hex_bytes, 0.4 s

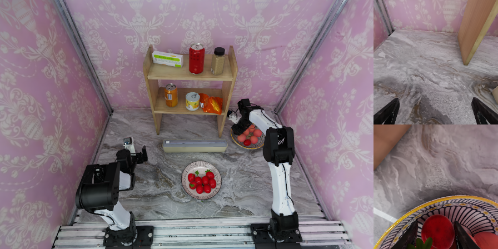R 313 849 675, -3 96 28, 76 -16 63, 47. L -270 804 515, -4 36 93, 100 -5 6, 94. Camera 885, 0 76 65, 100 0 0

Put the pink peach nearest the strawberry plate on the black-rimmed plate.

80380D7278377A78EE7D3800800800800800800000
